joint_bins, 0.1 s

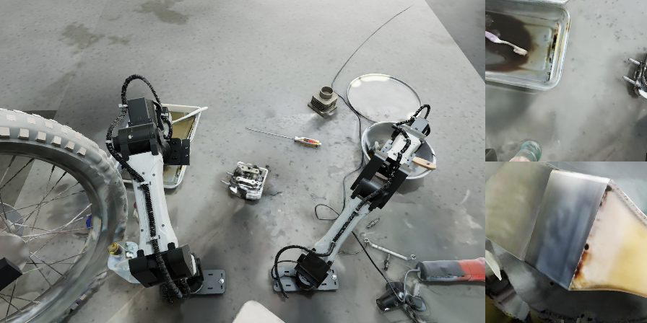R joints -43 139 121 -49 -1 0, 407 -562 52, 28 -25 -93, -69 -72 -1, 9. L joints 12 77 98 -83 6 12, 276 216 315, 48 -1 -88, -3 -100 0, 94. Camera -190 20 968, 56 -1 -83, -3 -100 -1

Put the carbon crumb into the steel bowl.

128 128 129 127 127 128 0 128 128 128 128 128 128 255
